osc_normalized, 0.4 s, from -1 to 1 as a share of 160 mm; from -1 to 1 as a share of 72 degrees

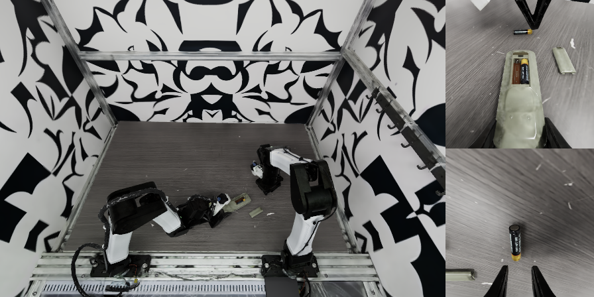R 292 -265 30, -11 -11 -99, 54 -84 3, 25. L 217 -74 12, 43 -77 -48, -88 -48 0, 50. Camera -135 -49 871, 62 -1 -78, 0 -100 1

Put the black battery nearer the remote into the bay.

[-0.002, 0.003, -0.002, -0.001, -0.001, 0.002, 0.47, 0.000, 0.000, 0.000, 0.000, 0.000, 0.000, 0.19]
